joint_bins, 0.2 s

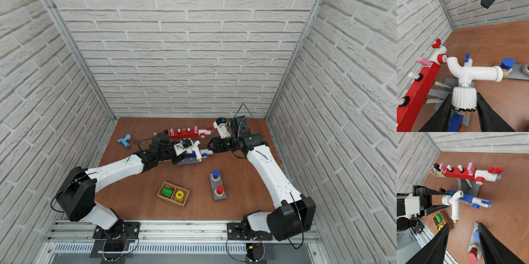R joints 17 76 76 -51 -24 4, 312 -141 256, 42 56 -71, 45 -81 -37, 48. L joints -38 90 58 -2 14 30, 329 -11 177, 48 -70 -52, -88 -37 -31, 38. Camera -140 -73 889, 64 1 -77, 1 -100 0

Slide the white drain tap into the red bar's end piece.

134 129 115 148 141 135 141 123 139 133 127 127 128 0
